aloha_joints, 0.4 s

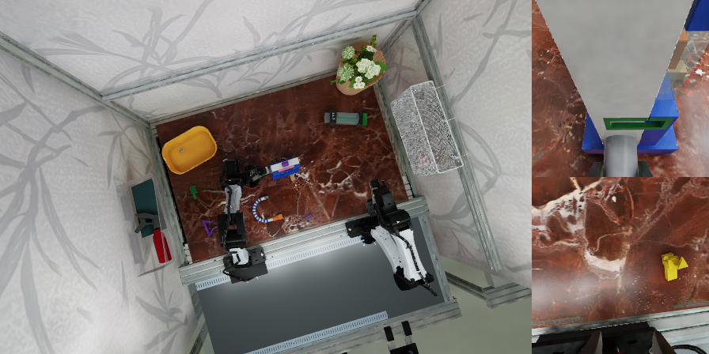R joints 3 40 44 -81 11 2, 114 -332 142, 22 -18 -96, -3 -98 17, 35. L joints -10 121 67 -17 59 67, 372 95 42, 2 -87 -50, -100 -3 1, 22. Camera 285 116 1378, 5 -1 -100, -27 -96 0
[-0.173, 2.120, 1.176, -0.295, 1.027, 1.174, 0.23, 0.047, 0.703, 0.768, -1.413, 0.187, 0.036, 0.37]

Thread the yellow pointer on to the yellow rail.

[-0.173, 2.119, 1.176, -0.295, 1.026, 1.174, 0.11, -0.702, 0.758, 0.703, -1.369, -0.081, -0.895, 0.38]
